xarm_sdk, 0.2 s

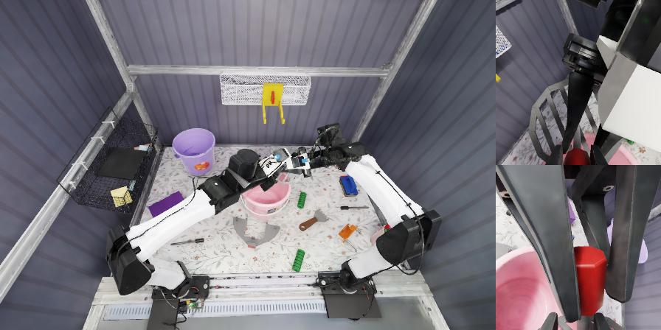R 313 -66 327, 12 89 -44, 80 18 57, 27. L 289 -43 364, 61 -74 -28, -78 -52 -35, 22. Camera -141 71 878, 64 -2 -76, -2 -100 1
right.set_servo_cartesian([312.8, -65.5, 326.8, 127.7, -43.4, 144.4])
right.set_gripper_position(246)
left.set_servo_cartesian([289.0, -43.3, 364.3, -128.5, -63.7, -104.7])
left.set_gripper_position(197)

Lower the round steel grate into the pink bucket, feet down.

right.set_servo_cartesian([314.5, -64.6, 325.4, 127.5, -43.3, 144.5])
right.set_gripper_position(245)
left.set_servo_cartesian([289.2, -43.3, 355.6, -131.1, -62.5, -102.0])
left.set_gripper_position(0)
